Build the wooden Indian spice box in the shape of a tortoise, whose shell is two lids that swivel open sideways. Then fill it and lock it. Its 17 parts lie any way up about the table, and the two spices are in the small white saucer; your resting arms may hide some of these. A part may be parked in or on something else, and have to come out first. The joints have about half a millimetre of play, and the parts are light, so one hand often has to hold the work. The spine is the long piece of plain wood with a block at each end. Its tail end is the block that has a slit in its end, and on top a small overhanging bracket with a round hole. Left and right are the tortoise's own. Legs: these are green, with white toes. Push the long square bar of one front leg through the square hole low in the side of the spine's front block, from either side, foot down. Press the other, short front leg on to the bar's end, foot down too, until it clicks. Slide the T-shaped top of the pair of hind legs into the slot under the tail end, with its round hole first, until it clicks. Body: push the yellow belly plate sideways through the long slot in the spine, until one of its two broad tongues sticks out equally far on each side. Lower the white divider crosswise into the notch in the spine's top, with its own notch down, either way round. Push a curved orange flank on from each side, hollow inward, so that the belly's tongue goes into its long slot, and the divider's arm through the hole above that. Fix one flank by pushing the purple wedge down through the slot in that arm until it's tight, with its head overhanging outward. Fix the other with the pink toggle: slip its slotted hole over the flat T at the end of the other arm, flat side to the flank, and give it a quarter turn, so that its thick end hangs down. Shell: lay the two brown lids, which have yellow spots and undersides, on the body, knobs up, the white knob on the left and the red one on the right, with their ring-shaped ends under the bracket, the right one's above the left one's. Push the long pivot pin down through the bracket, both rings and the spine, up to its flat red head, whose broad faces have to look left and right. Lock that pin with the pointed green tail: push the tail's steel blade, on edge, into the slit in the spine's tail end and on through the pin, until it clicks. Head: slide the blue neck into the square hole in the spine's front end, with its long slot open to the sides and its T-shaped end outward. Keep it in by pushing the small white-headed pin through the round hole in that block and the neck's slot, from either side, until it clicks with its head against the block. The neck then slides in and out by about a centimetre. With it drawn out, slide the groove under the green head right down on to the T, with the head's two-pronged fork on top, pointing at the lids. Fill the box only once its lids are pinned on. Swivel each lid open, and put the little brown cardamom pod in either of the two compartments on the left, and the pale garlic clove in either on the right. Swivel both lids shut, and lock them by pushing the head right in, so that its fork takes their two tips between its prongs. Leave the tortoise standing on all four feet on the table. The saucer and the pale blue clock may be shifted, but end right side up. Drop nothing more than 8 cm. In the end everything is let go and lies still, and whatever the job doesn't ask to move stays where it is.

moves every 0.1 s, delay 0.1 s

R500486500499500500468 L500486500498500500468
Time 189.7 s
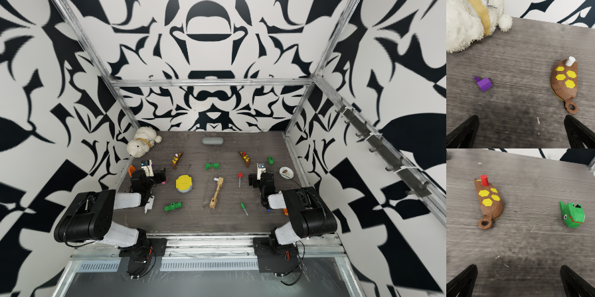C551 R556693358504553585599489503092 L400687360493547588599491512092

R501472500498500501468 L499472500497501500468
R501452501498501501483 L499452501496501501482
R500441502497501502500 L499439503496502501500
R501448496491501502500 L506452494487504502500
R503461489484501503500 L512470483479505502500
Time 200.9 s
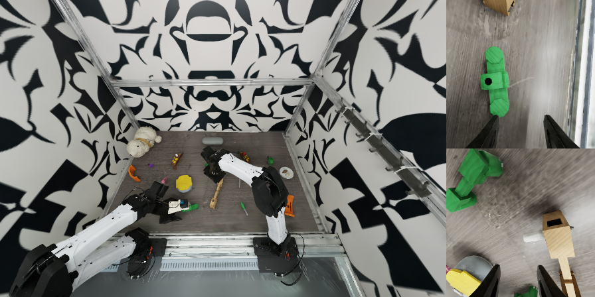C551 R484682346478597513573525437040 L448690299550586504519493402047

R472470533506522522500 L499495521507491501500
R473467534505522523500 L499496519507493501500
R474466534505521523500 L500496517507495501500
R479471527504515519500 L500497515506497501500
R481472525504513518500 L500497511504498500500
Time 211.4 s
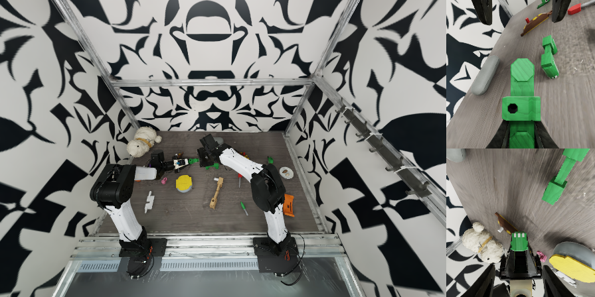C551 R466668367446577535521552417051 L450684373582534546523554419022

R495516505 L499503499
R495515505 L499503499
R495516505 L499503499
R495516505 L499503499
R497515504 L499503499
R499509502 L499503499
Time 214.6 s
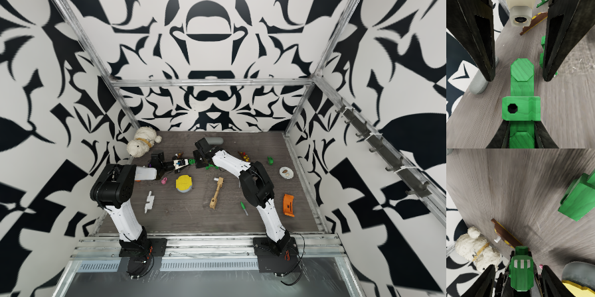C551 R459678372448577537522554419042 L450685373582535546523553418022

R501501500500500500467
R501501501500500500479
R501500501500500500479
R501501501500500500479
R500501500
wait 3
L501500500500501500521
L501500500500501500521
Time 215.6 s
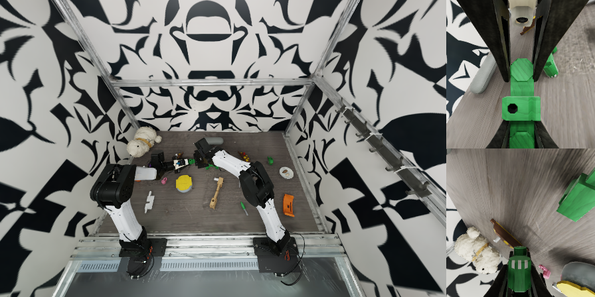C551 R459678371448577537522554419021 L450684373582535546523553419023

L500499500500501500519
L500499500
hold
L501498501
L501498501
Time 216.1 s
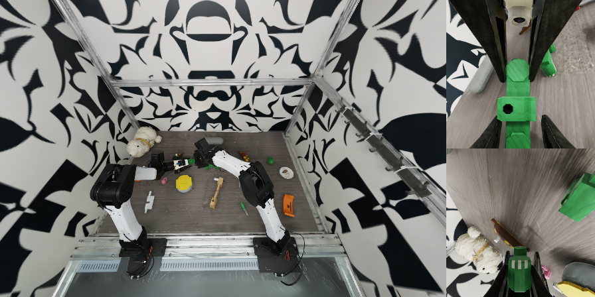C551 R459678372448577537522554419021 L450685373582535545522553418042

L488493495
L475488489
L467484483
L463478479
L478482482
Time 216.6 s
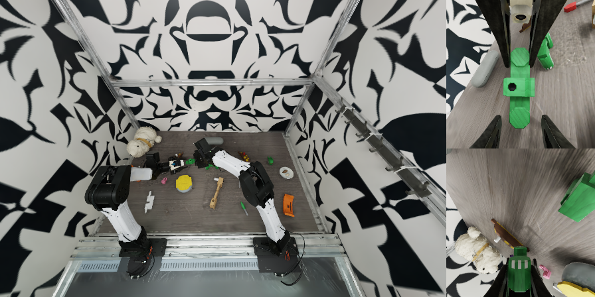C551 R459679372448577537522554419021 L442683370581536546523552418042

L491490486
R513496503 L496495484495501499500
R525491506 L493493482492499499500
R535484505 L499492481487498499500
R542471507 L506491483484497499500
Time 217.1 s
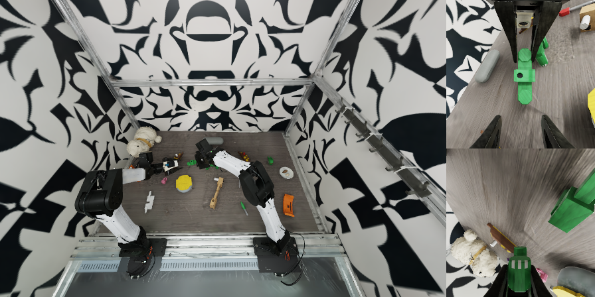C551 R465683372451580534523550417021 L438679365582537544524549416042

R534459505503499503490 L510495486484498500500
R530452502505497505490 L514499489482496501500
R530454498505496505490 L517498493481495502500
R530463495503496503490 L515497495483494502500
R532465494502497503490 L516496496482493503510
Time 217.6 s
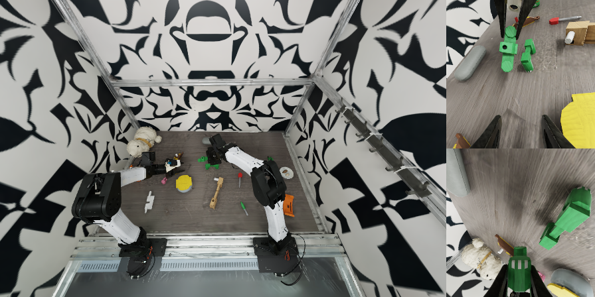C551 R480676375451580536522551417021 L444680360582545535524529407042

R535465494503497503490 L517497495481491503510
R531467492502497503490 L515497495483492503506
R530466491503497504490 L518497493481491504500
R528466490503497504490 L520497492479489506500
R519472489503497504490 L524496489478488507500
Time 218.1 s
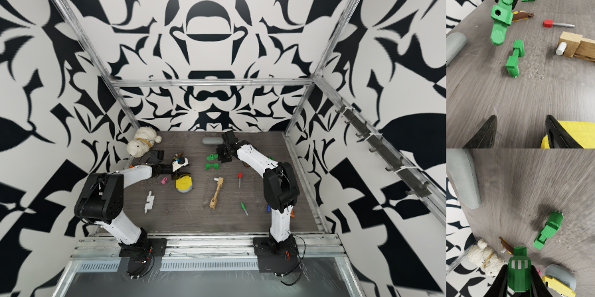C551 R493671374452580536522551417022 L452682357579554528527510404052

R509475492503497504490 L527496486477487508500
R499479495503496504490 L524497484477485510500
R497481495503497503490 L522498484477484511500
R497481495503497503490 L521497481478482512500
R497481496503498503490 L520497480479481513500
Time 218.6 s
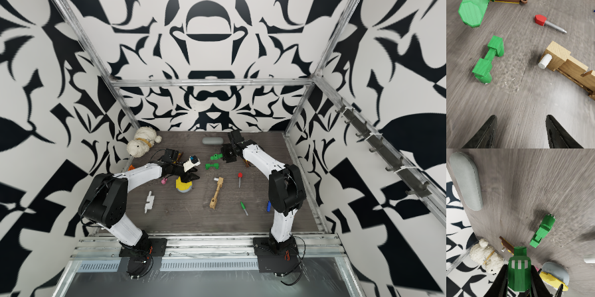C551 R498668373451579536522551417022 L467683349570570515537483409052

R498483497503498503490 L518495478481480514500
R498487498502499502490 L517494477482479515500
R499493500 L515492475484478516500
L514491474486477517500
L511490472488476517500
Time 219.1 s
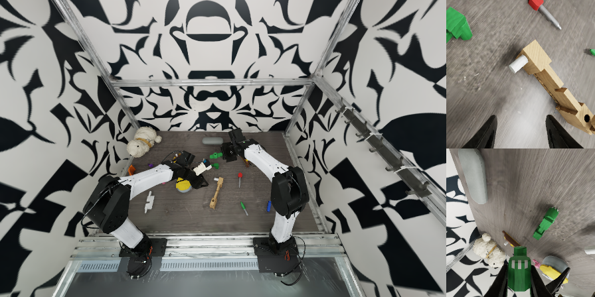C551 R498664372448577537522553418022 L478684336555583507555470422052

R499499502 L509489471490475518500
R499499502 L505487469493473519500
R499499502 L503484469496472519500
R499499502 L500482468499471519500
R499499502 L497482472502471518500
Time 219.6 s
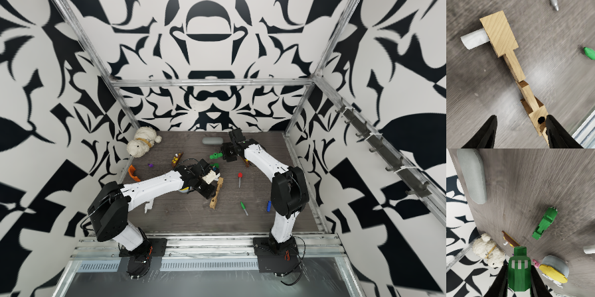C551 R498664372448577537522553418022 L486681320534594505576475440052

L492484483504475514500
L489486488506477512500
R500503500 L488487491508479510500
R500503500 L491485491509481509500
R500503500 L494484492509484507500
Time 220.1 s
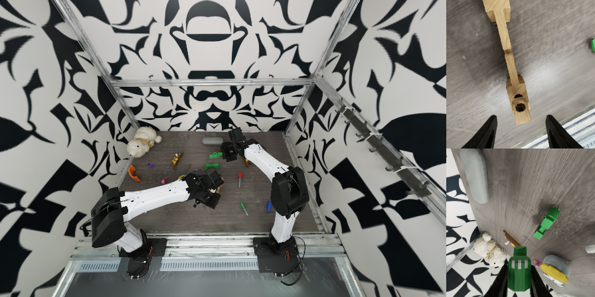C551 R497663373448577537522554419022 L487680310519598510589488455052

R500503500 L493485499508487504500
R500503500 L492490504508488504500
R500503500 L492494505508490503500
R500503500 L493496504508491503500
R500503500 L494499502508492503500
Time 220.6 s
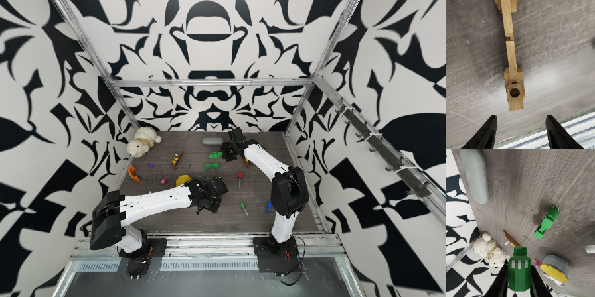C551 R497663373448577537522554419022 L488679307513598515593493465052

R500502500 L494501501508492504500
R500502500 L493503502508492504500
R500502500 L493503504507493504500
R500502500 L492503506506494504500
R500502500 L492502508506495503500
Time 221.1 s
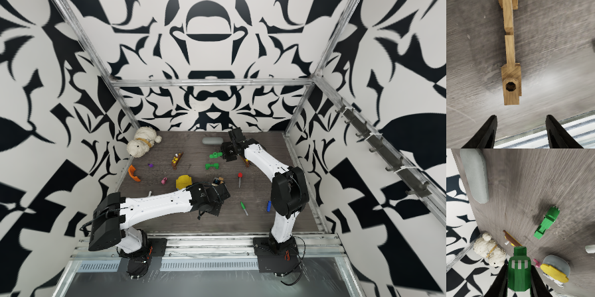C551 R497663373448577537522554419022 L488679305511598519595495469052

R500502500 L492502507505496504500
R500502500 L492502507505497504500
R500502500 L492502507505497503500
L493502505504498503500
L495502503503499502500
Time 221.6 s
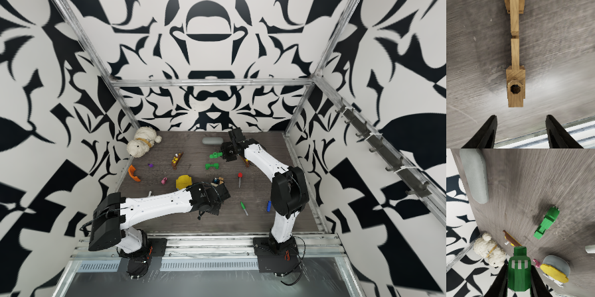C551 R497663373448577537522554418022 L487680306508597522596498472052

L498500503
hold
hold
hold
hold
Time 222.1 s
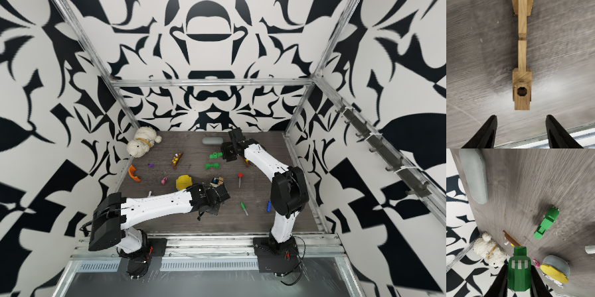C551 R497663373448577537522554418022 L486680307507597524596500472052

L500503501
L500507503
L500511504
L502513505
L503515506
L503517506
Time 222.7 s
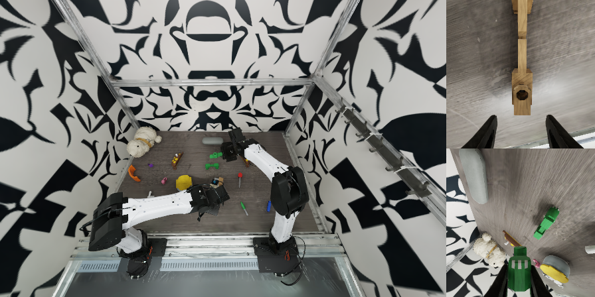C551 R497663373448577537522554418022 L486683307508597525596499472052

L502518506
L502518506
L503518506
L503518506
L503518506
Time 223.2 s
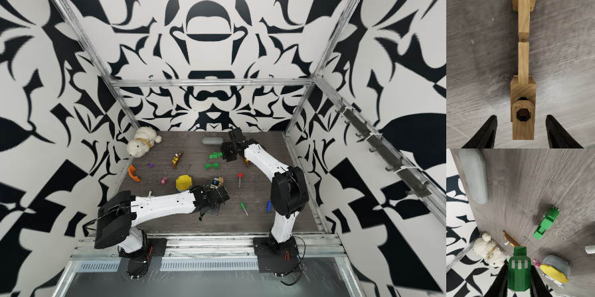C551 R497663373448577537522554418022 L487689309508597525596500472052

L503517506
L503513504
L502508503
L501505501
L500504501
